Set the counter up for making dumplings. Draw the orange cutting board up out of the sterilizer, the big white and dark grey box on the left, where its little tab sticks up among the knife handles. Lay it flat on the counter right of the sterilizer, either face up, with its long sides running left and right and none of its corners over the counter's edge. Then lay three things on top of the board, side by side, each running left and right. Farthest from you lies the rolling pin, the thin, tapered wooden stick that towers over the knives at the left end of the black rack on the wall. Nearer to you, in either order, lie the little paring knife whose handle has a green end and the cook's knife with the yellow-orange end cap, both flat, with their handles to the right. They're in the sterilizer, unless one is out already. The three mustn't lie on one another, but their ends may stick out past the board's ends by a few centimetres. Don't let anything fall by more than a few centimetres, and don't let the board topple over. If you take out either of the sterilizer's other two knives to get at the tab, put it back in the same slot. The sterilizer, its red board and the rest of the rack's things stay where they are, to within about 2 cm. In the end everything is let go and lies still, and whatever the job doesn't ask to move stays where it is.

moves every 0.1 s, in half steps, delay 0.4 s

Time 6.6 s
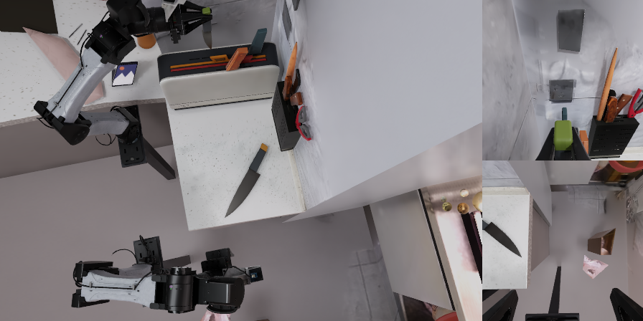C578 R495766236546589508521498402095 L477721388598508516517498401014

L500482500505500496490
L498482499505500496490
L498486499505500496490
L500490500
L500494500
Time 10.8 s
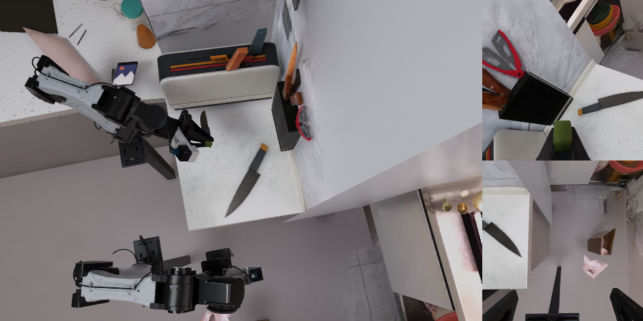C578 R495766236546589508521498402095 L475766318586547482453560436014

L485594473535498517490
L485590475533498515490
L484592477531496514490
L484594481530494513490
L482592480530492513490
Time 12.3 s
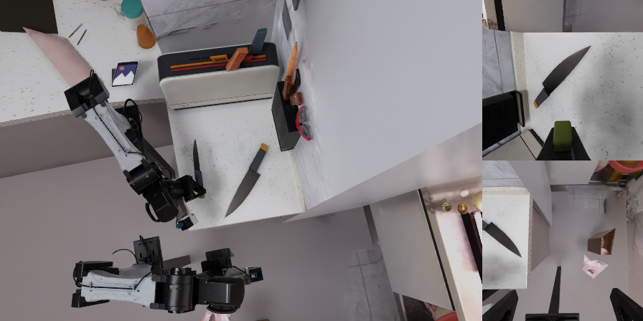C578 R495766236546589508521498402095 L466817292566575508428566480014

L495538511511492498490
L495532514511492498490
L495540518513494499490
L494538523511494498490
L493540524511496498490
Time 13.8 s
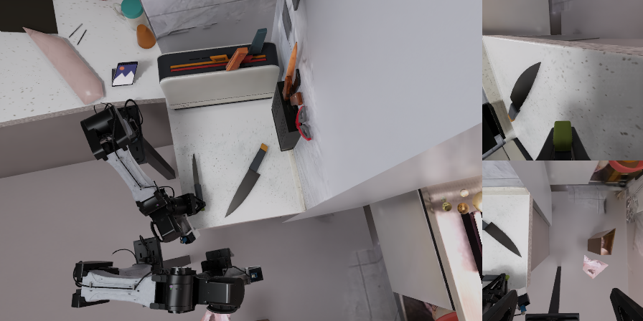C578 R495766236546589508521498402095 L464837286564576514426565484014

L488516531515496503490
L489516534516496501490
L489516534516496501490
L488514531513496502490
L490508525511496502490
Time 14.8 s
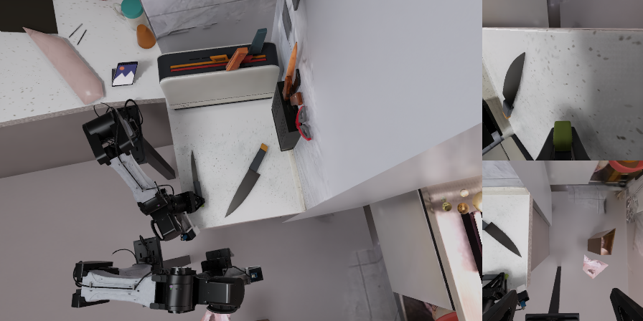C578 R495766236546589508521498402095 L463840289563575519426566486014

hold
hold
R510512521499492502490 L493500495499500502514
R521524544497482505490 L485500494
R532536563497474508483 L480500494499500502511
R539542566496474509488 L477502491
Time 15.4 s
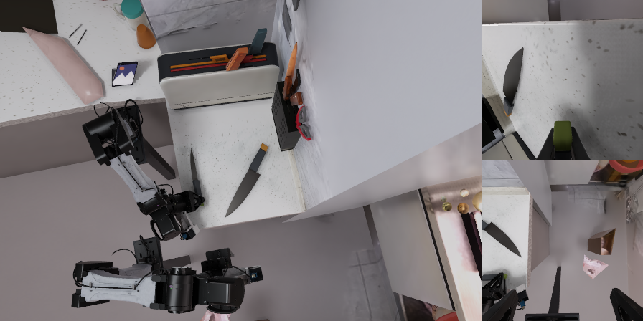C578 R495766236546589508521498402095 L463840290563575520426566486014

R541542564495474507485 L474474492
R538540565495474504491 L472448491
R532534559495476504489 L481420499493498500500
R529532554494478501493 L494398505485496494500
R526528547494482501500 L503392517480494491500
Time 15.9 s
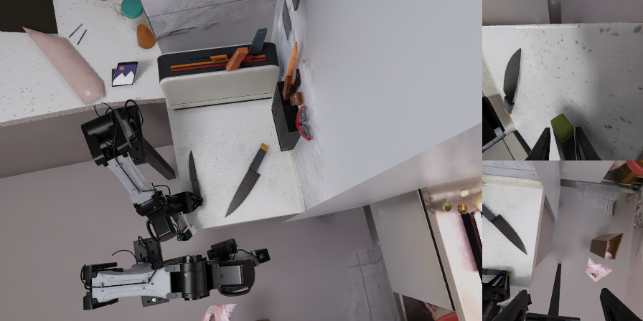C578 R500772248538591514536499407070 L460839289564574521427567487027

R523526548494482501500 L514400532478492490500
R521528546496482502500 L524412543477492487500
R521530546496482502500 L530422555477492487500
R516518533497488501500 L522448542485496490500
R515518535498488499500 L524446536484498489500
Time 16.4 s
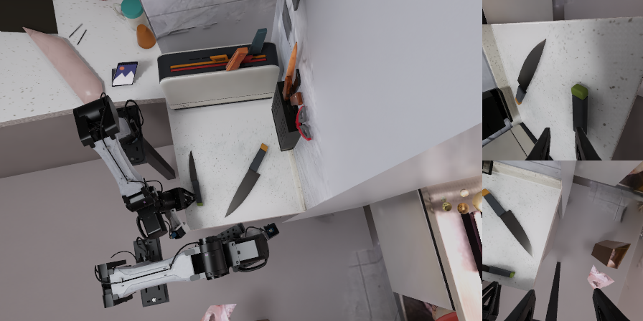C578 R504779259533593517549499413060 L457824291566573517429568483027

R513520538496488499500 L529442535479498488500
R514526546496484499500 L534430545474496485500
R512522535496488502500 L527440528477498487500
R513524533497488501500 L524442521476502489500
R514522536497488501500 L526444525475502487500
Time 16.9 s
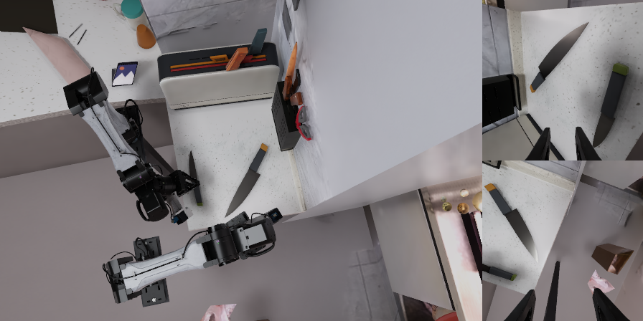C578 R506783267530594518556498417060 L462814301570570514435571472027

R514526546497484501500 L532434539471498485500
R513522538497488501500 L524442521473502486500
R514522536497488501500 L524440519474502485500
R513518541498488499500 L523440523471500485500
R513524548496486499500 L527430538468496480500
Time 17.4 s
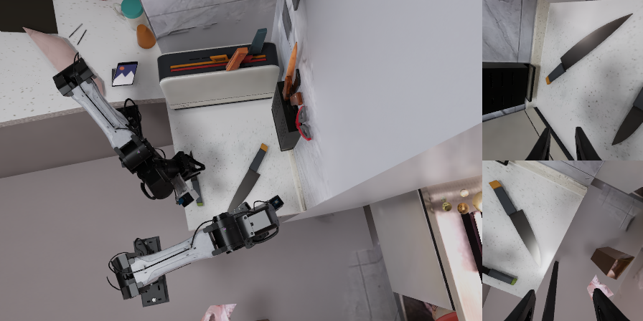C578 R507788273527594518561498421060 L466804311574566512443572461027

R515528556496484499500 L527420543464494478500
R516528557497482498500 L525418541464494475500
R516522550499484497500 L522426532467498477500
R515526552499484497500 L522422532464496475500
R515530556498484499500 L521416536462492471500
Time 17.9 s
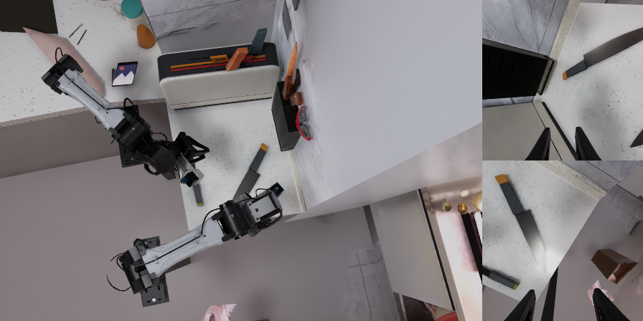C578 R508796282522596518568499427060 L470793323579560510454570445027

R514524551497486498500 L519420525466496472500
R510532556497484498500 L518412527463492469500
R510536560497482498500 L517406531461490466500
R507544568498480499500 L515398545457482463500
R506550572498480499500 L512394550457480460500
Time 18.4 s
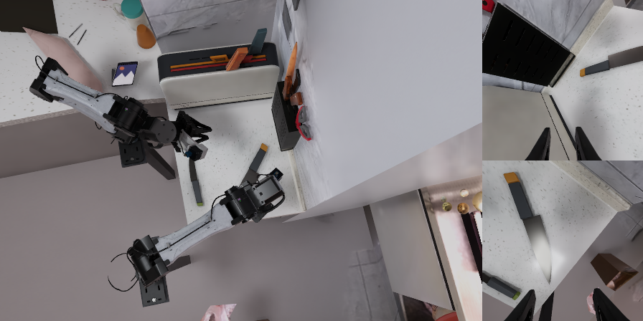C578 R508803292518597518575499434060 L472786335582555512467564430027

R506552569497480501500 L511396551458480459500
R507548571497480498500 L509402555458478459500
R509548572497480498500 L505410557461478458500
R506550572497480498500 L502414557462476457500
R504552571497480501500 L498422559466474455500
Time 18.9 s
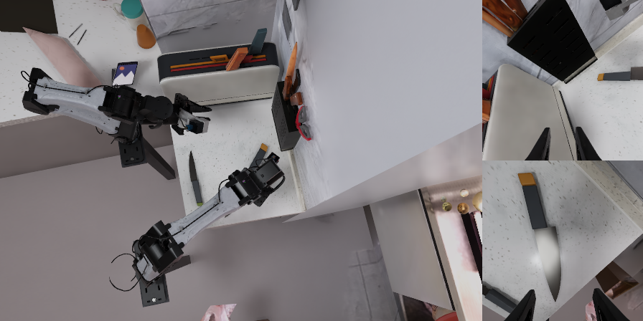C578 R507813303514598517582499442060 L473778348585549518489551415027

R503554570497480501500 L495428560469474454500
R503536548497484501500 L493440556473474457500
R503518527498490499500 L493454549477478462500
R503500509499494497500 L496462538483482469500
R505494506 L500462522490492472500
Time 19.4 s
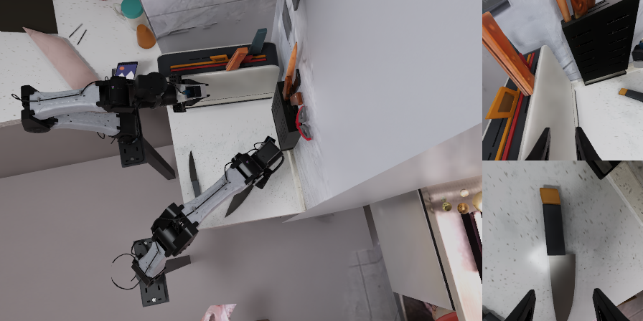C578 R507824317510598517588499452060 L471772363585542532518533407027

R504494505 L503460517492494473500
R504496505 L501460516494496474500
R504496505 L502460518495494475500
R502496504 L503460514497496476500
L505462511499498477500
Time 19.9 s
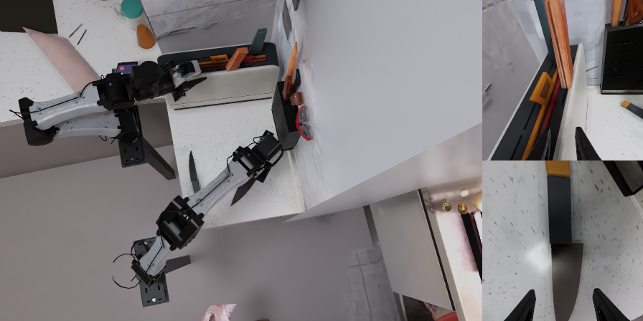C578 R507827319510598517590499455060 L469772373582538542537520409027

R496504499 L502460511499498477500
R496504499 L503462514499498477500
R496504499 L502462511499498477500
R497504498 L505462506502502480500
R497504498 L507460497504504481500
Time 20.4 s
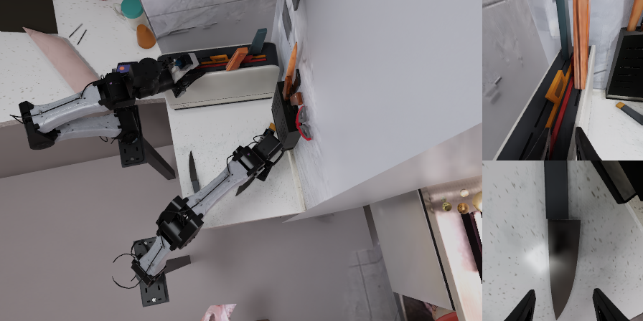C578 R508826320511598518590498456060 L468772377581537546544514412027

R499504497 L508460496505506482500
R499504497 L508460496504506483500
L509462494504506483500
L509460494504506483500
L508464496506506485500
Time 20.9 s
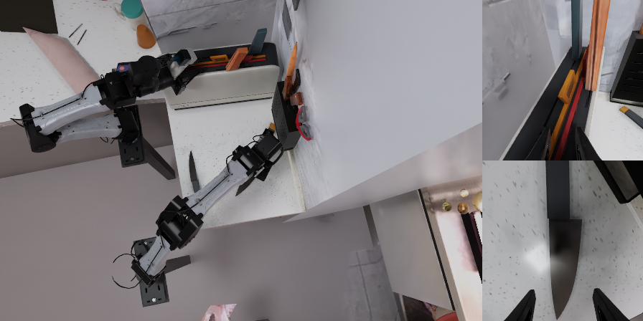C578 R508826320511598517590498457060 L467772379580536549548511413027

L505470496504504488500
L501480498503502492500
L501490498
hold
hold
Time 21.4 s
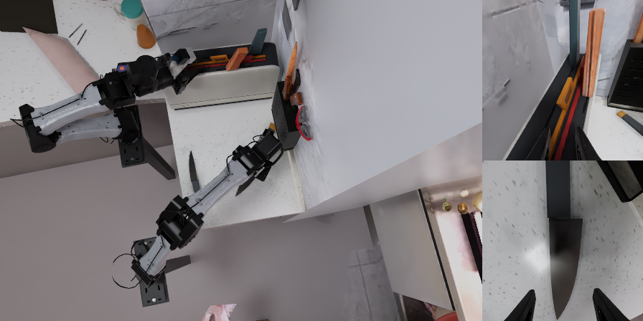C578 R507826320510598517590498457060 L468768378583531547547510412027

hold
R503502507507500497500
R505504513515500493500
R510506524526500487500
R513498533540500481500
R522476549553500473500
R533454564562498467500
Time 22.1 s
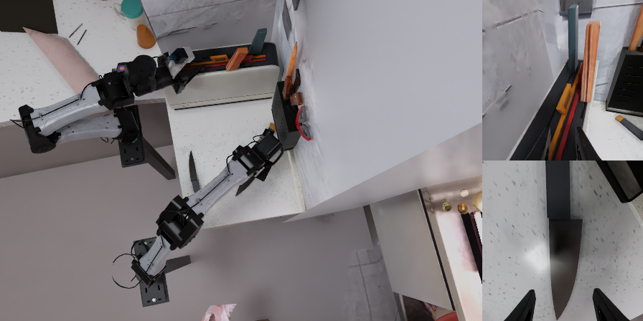C578 R508827320511598517590498457060 L468767378583529547546509412027

R542448573565500465500
R545450572567500466500
R542454570567500466500
R538450568567500466500
R539444571564500467500
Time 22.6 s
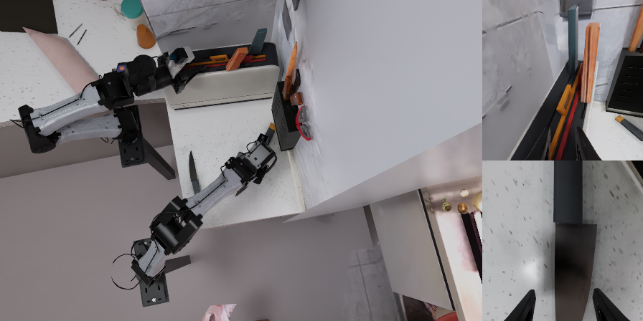C578 R506835323518592534590498457060 L468767378583529547546509412027

R540438572564498467500
R540444569553498473500
R534464560540498481500
R525476544526500487500
R518492537517500493500
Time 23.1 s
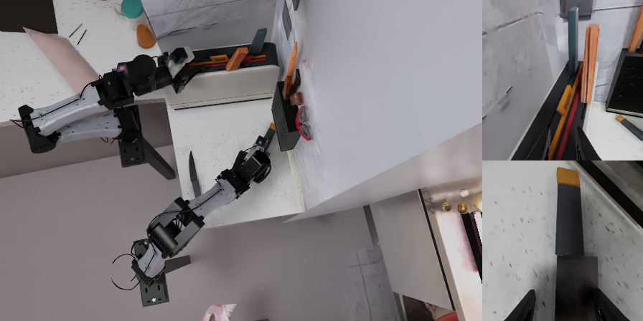C578 R509837329529578556590498457060 L468767378583529547546509412027

R517488536516500494500
R521486536515500493500
R517482531515500493500
R514484529513500495500
R510488528511498495500
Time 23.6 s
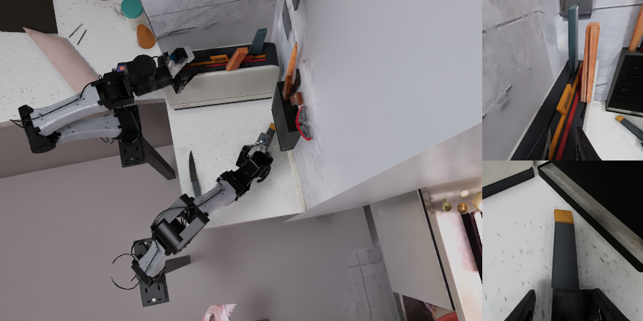C578 R513837335534567566590497456060 L468767378583529547546509412027

R510488531511498495500
R512488532511498495500
R510490531511498495500
R506490526509500497500
R504490519509500497500
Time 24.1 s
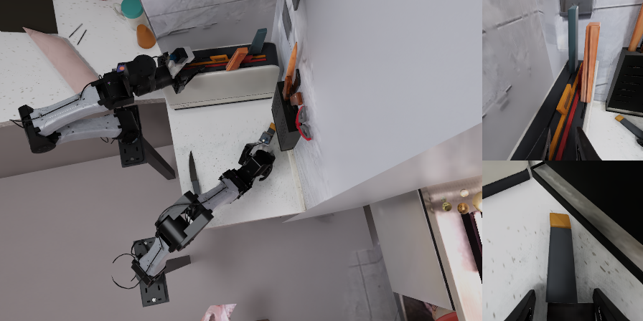C578 R516839337535565567590497456060 L468767378583529547546509412027

R501490516507500497500
R501490516507500497500
R501490516507500497500
R501490516507500497500
R501490513507500497500
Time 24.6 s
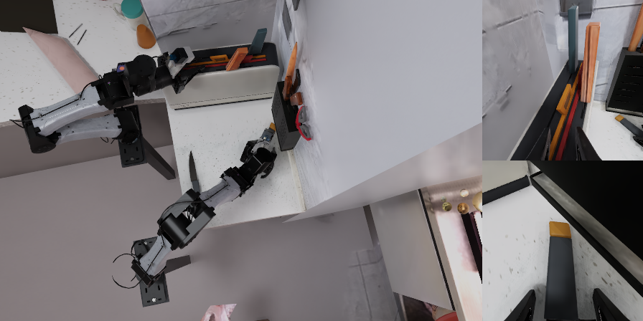C578 R517839339535564568590497456060 L468767378583529547546509412027

R503490509
R504490505
R502490504
R503494502
R502496501
hold
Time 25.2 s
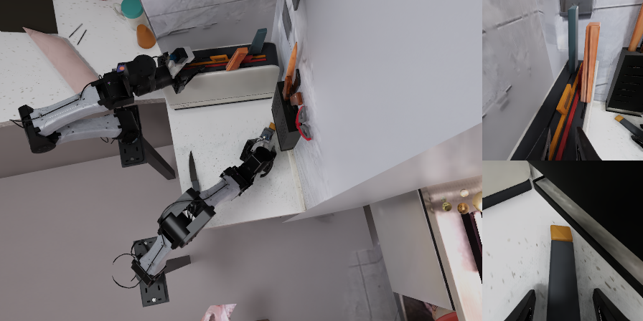C578 R516838341536562569590498456060 L468767378583529547546509412027

hold
hold
R500496500500498500460 L516506509
R500494500500498500460 L535512517
R500494500500500500460 L544512521
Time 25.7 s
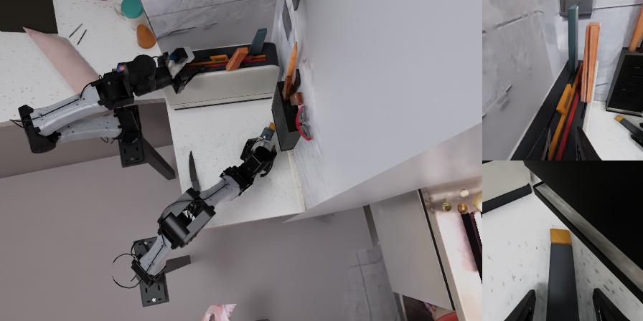C578 R517838341536562570590497456060 L468767378583529547546509412027

R500494500500500500472 L549514524
R500494500500500500472 L545508523
R501494498500500500472 L540502523503498492500
R486484481 L526494518503498492500
R470474462 L515492513503498492500
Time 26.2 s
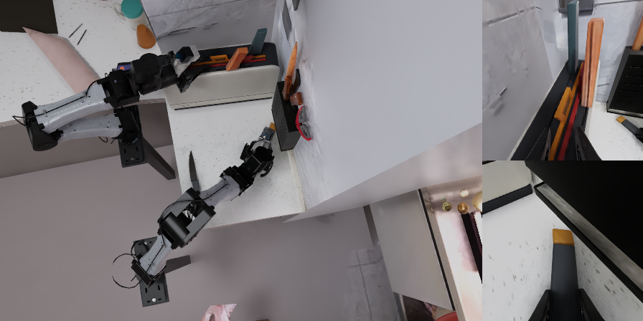C578 R517838341536562570590498456029 L473770380582532547546510412027

R454474444 L507492507502500494500
R446472434500498500490 L503492507502500494500
R447472436502496497490 L503496507
R452474440503494495490 L502498504
R471472458505496493490
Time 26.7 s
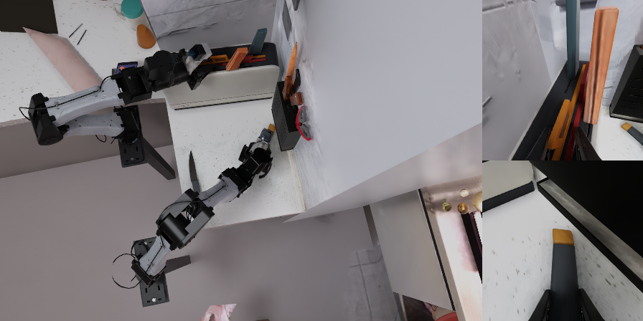C578 R514838339536562570590498456029 L478772383583532547546510412027

R479476464506496492490 L503504499
R480480469506496492490 L502508501
R482480473506496492490 L500510500
R484488474505498493490 L500512500
R486494478503498492490 L499512497
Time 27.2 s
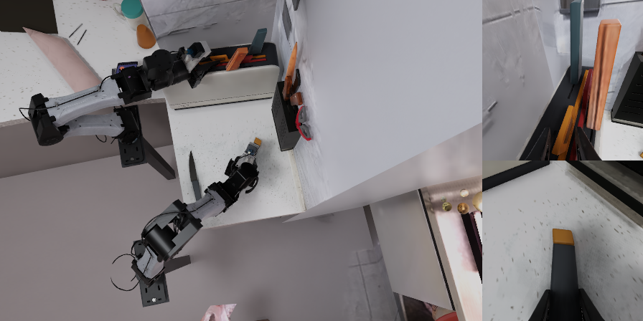C578 R503838327532565569590500457029 L478770384583528548547509412027

R485498475502498494490 L500510500
R488498479 L500506500
R491498482
R493498483498500499522
R493498483498500499522
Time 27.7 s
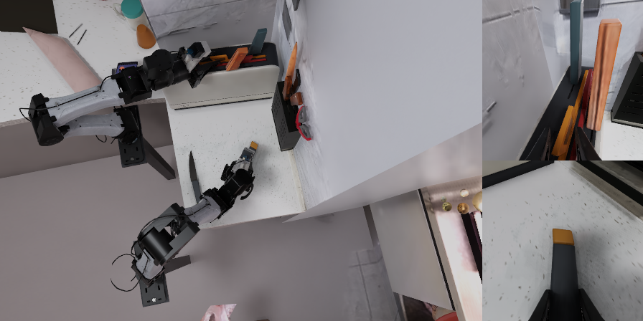C578 R500838324533562571591499458029 L478770384583529548547509412027

R493498483498500499520
R497494491
R499496494
hold
R500496500489500505500
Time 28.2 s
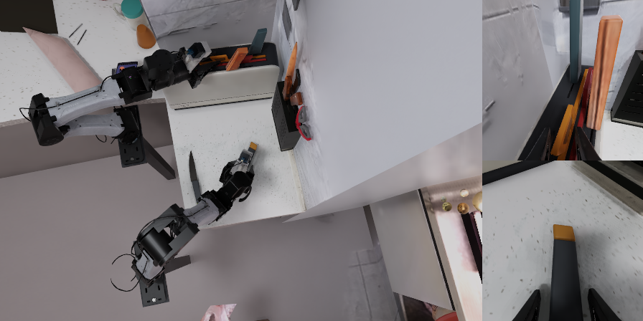C578 R499838322533562571591498459050 L478771384583529547547509412027

R500494500479500510500
R503492502465500515500
R504494501456500518500
R496504495446500521500
R485516487440500527500
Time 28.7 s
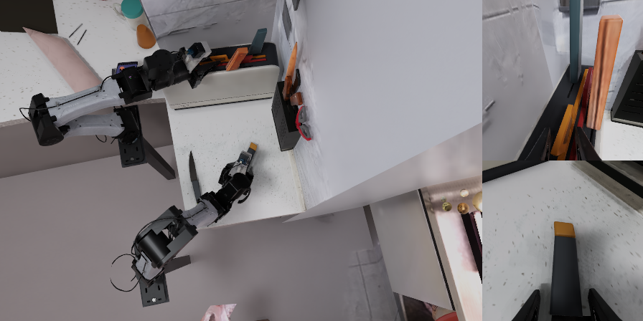C578 R499838321532565569591499459050 L478771384583529547547509412027

R479532478435502531500
R476550471430502534500
R471566465428502538500
R467566460426502537500
R467558460427500535500
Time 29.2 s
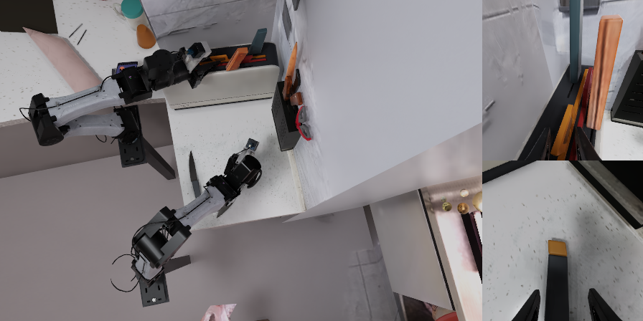C578 R504829326528579555592496460050 L478771384583529547547509412027

R467552460428500533500
R468544458445500527500
R466540455459502520500
R464534453470502516500
R476528469478502511500
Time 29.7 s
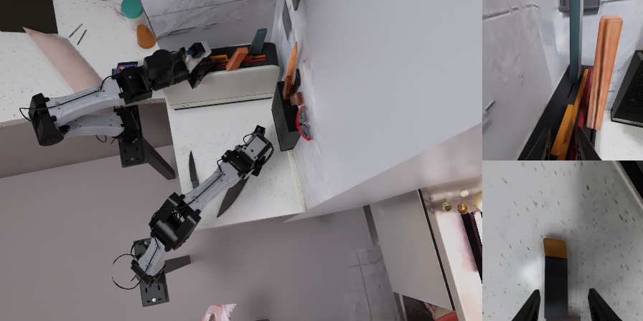C578 R505834328514596525592497461050 L478771384583529547547509412027

R483526479483502507500
R487524484484502506500
R490522490488502504500
R493516495493500503500
R497506498
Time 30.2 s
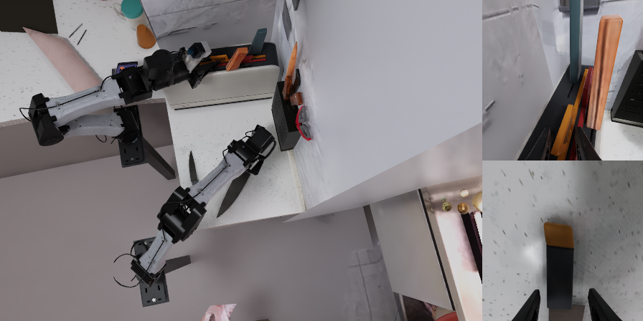C578 R502836325507599514592499462050 L478771384583529547547509412027

hold
hold
hold
R502498501500500500460 L500500500502498501481
R502498501500500500460 L499500502502498501481
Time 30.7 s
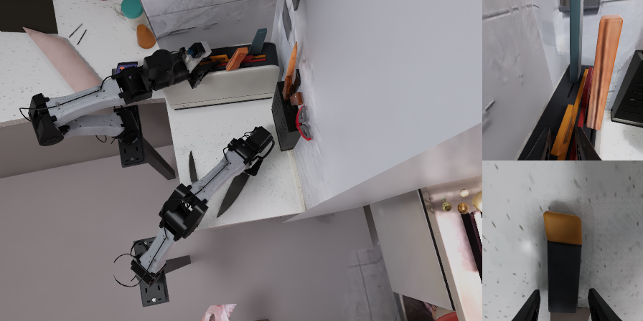C578 R500839323505600508592498462050 L478771384583529547547509412027

R502498501500500500468 L499500502500500500490
R502500501500500500472 L499500502500500500494
R502498501500500500472 L499478502500500500494
R500498500500500500472 L499458502500500500494
R500470500 L499432502
R500442500 L497406501
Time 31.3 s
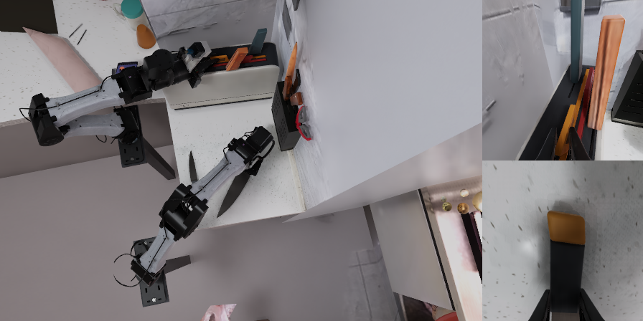C578 R500839323505600508592498462029 L478771384583529547547509412014

R497424491500510500490 L497382501506498495490
R490420479500518500490 L496354502511498488490
R477442455499532502490 L495340504512502482490
R473448445500544500490 L495336507513504477490
R470456438501552498490 L495350507513510475490
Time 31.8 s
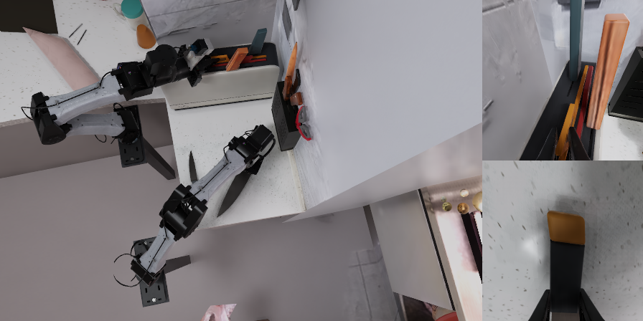C578 R501834324506600508592498461029 L478769384581539544545507411013

R478466441502556497490 L495366504508516474490
R485474441503558495490 L496380502507522473490
R486476442505560493490 L498386499505524475490
R485476444505560493490 L499386497505526475491
R486474447506560492490 L499382497508526474504
